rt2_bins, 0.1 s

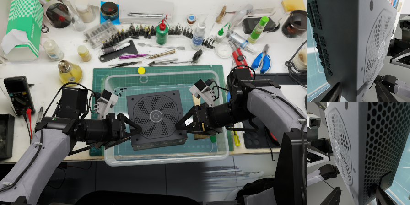R 238 -79 90, -12 84 -53, 2 -53 -85, 55. L 227 67 90, 6 -81 -58, 11 -57 81, 54. Camera 63 12 812, 33 -1 -94, -3 -100 0

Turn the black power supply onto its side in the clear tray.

0 127 129 134 130 135 126 104 127 130 134 123 133 128 106
